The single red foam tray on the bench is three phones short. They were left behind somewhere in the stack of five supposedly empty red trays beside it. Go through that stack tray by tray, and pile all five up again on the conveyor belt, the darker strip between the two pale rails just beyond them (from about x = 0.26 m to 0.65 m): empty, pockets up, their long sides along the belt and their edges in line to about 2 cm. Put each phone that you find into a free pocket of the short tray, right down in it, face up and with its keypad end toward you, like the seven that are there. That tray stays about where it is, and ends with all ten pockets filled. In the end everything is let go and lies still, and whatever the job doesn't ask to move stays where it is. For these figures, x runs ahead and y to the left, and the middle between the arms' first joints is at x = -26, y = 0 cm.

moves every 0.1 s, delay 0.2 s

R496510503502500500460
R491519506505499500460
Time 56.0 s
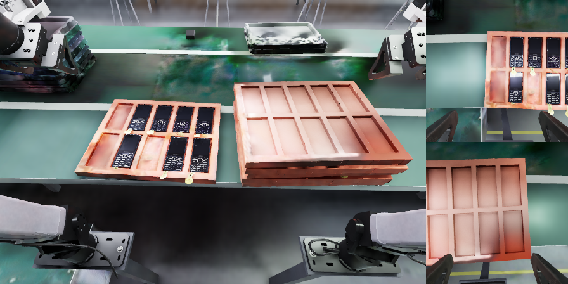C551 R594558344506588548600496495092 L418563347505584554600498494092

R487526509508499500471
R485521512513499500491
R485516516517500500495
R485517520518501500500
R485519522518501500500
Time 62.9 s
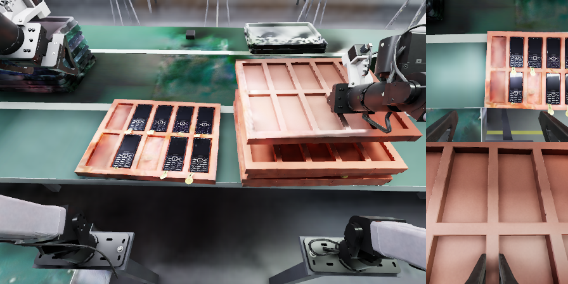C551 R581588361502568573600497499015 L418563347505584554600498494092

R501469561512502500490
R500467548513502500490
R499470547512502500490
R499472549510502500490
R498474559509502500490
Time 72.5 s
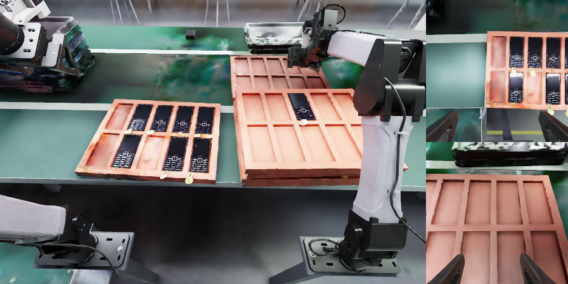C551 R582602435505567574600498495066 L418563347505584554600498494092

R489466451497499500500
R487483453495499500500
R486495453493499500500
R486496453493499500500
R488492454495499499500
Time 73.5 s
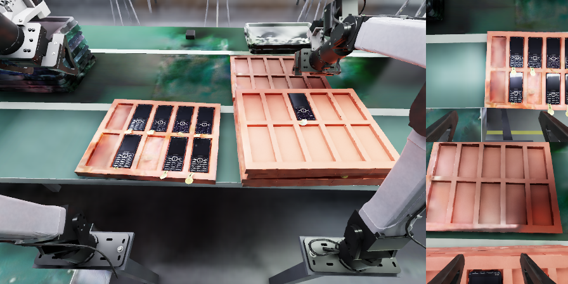C551 R575592400503577564600498497066 L418563347505584554600498494092

R495505463
R496499477
R497497483
R497496488504500500500
R497496489504500500500
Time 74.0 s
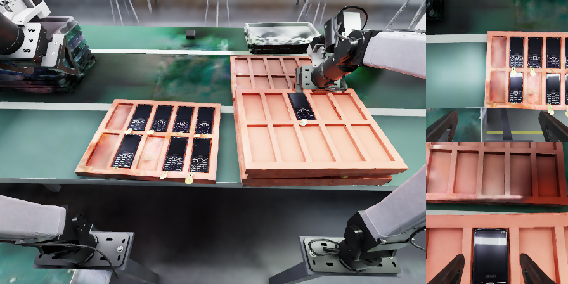C551 R573597385503582558600498498066 L418563347505584554600498494092

R497494493505500500500
R497492496506500500500
R498492497506500500500
R498491497506500500500
R498491498506500500500
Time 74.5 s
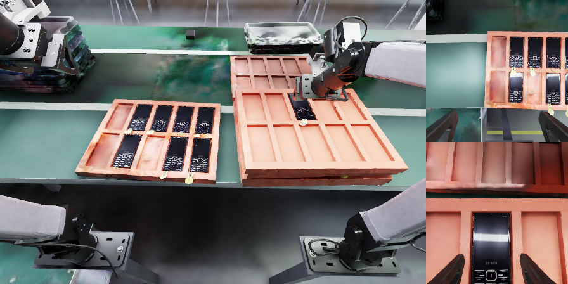C551 R573600379503582557600498498066 L418563347505584554600498494092

R497491498505500500500
R497490500505500500500
R497489502505500500500
R498488503505500500500
R498488503505500500500
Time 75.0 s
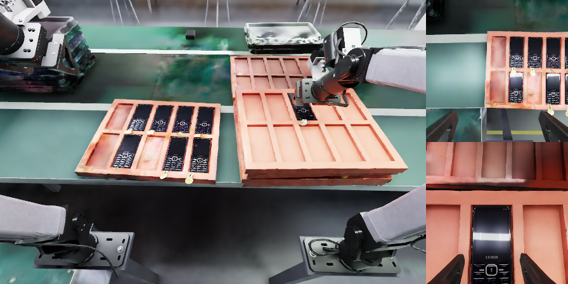C551 R573602377503582557600498498066 L418563347505584554600498494092

R498488503505500500500
R499490503505500500500
R499494502503500500500
R500498501
hold
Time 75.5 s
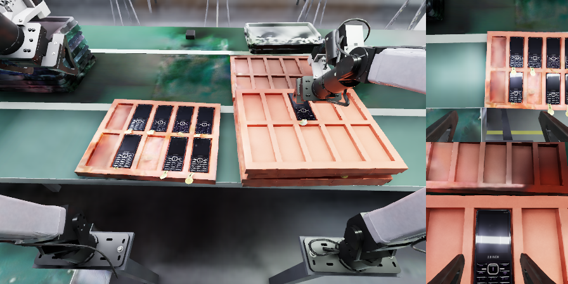C551 R572599378503580560600498498066 L418563347505584554600498494092

hold
R500507501
R500513501
R500517501
R500517501
R500514502
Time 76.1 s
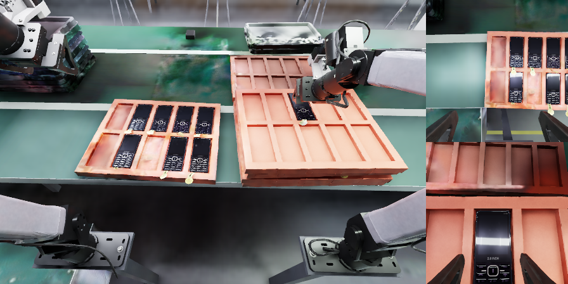C551 R572600378503579561600498498066 L418563347505584554600498494092

R500514503
R500515503
R500516503
R500516502
R500515502
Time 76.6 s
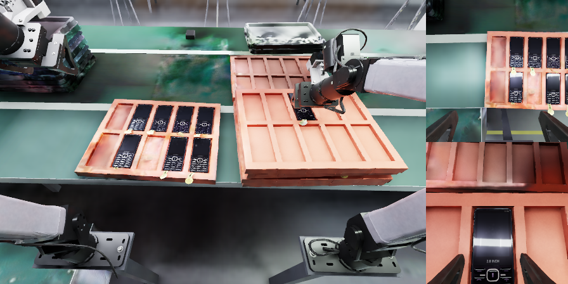C551 R572603378503578562600498498066 L418563347505584554600498494092

R500514501
R500514501
R500514500497500499500
R500514500497500499500
R500514500496500499500
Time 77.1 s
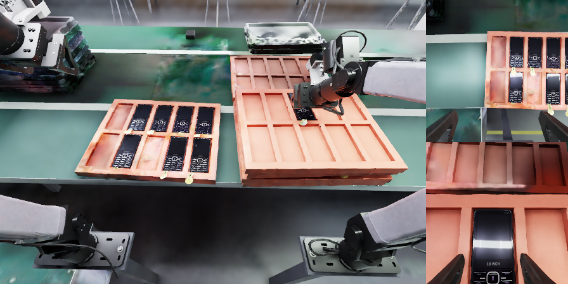C551 R572603378503577563600498498066 L418563347505584554600498494092

R500512500497500500500
R500507500
R500503500
R500503500
R500503500
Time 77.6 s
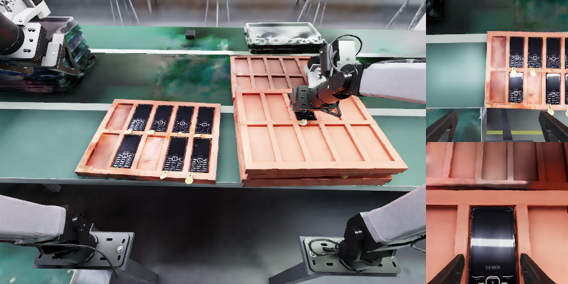C551 R572606378503579561600498498066 L418563347505584554600498494092

R500503499
R500502499
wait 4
R500501499499500500460
R500501499499500500460
R500502499499500500460
R500502498499500500460
R500502498499500500460
R500488498503500500490
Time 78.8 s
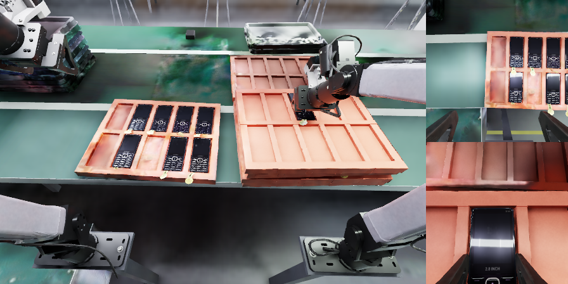C551 R572606378503579562600498498055 L418563347505584554600498494092

R500475498506500501490
R500454497509500501490
R499433497512500502490
R490429489512500503490
R481429484512500504490
R476438482511500504490
R475453476509501505490
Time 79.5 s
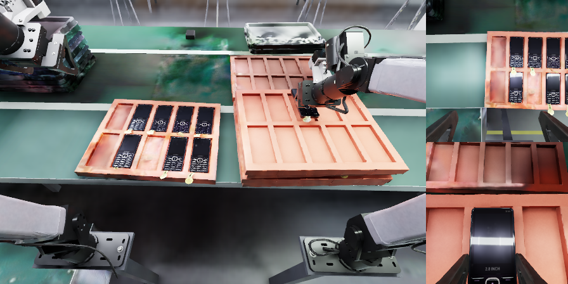C551 R571598375502577564600499498055 L418563347505584554600498494092

R476463474509502505490
R476467471510503505490
R475475467509504505490
R477480467508504506490
R479481469507505506490
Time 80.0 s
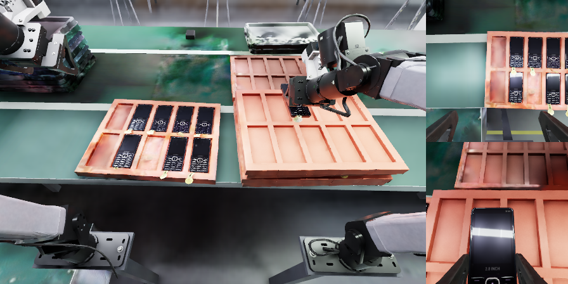C551 R558590365495574567600505502055 L418563347505584554600498494092

R479480469508506506490
R478479470508506506490
R482480473508506506490
R485487475506507504490
R487493477505508503490
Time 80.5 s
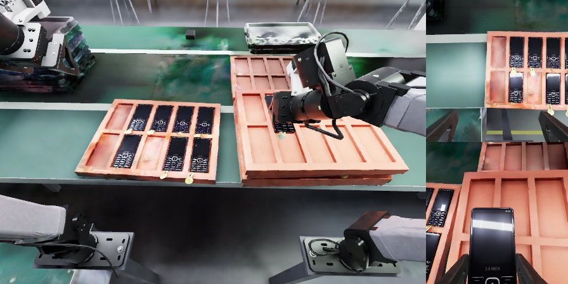C551 R544590351490573568599510504055 L418563347505584554600498494092

R487496479504507502490
R496493488505507501490
R501497497504507499490
R503502501502507497490
R502506501501505495490
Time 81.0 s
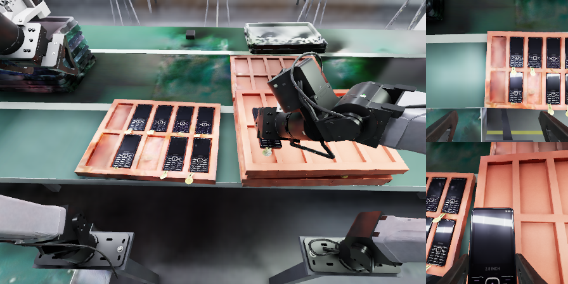C551 R536592342489573568599512503055 L418563347505584554600498494092

R501505500501503495490
R502501501502503496490
R502498501502503497490
R502498501502503497490
R502497501503502497490
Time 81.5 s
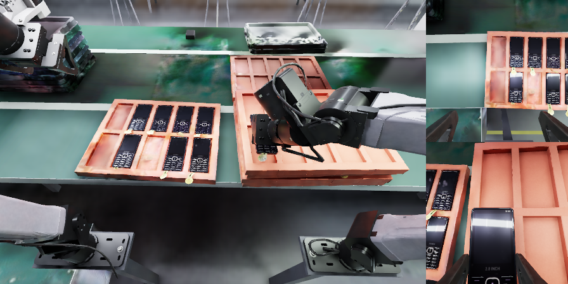C551 R534598341495576565600507500055 L418563347505584554600498494092

R502497501503502497490
R502495502503502497490
R503494502503502498490
R503491503504502499490
R504489503505502499490
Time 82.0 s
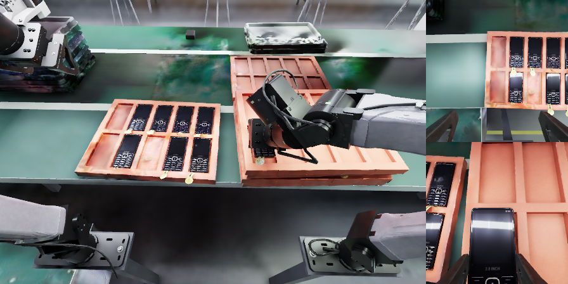C551 R533601341497577563600504499055 L418563347505584554600498494092

R504488503505502499490
R504488503505502499490
R504489503504502499490
R503489502504502500490
R502490502503501500490
R501490502
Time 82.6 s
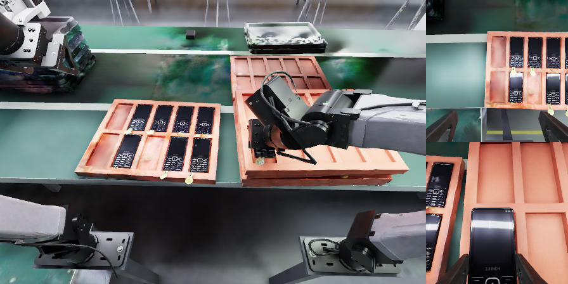C551 R534601341499577564600502498055 L418563347505584554600498494092

R500491501
R499491501
R498492502
R497494502
R497496502
